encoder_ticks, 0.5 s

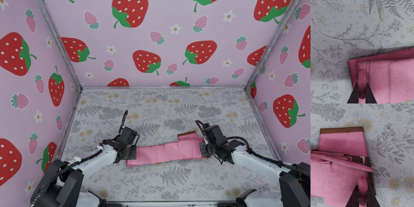R joints 28 75 36 -21 9 15, 279 -190 67, 50 9 -86, 18 -98 0, 12. L joints -27 79 38 -28 -7 -25, 256 192 48, 37 -6 -93, -4 -100 5, 11. Camera -127 62 909, 63 0 -77, -1 -100 0
2362,2905,2457,1809,2148,2214,12,1736,2943,2477,1729,1964,1761,11

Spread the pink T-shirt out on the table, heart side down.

2364,2922,2446,1763,2133,2212,0,1732,2955,2452,1725,1941,1747,0
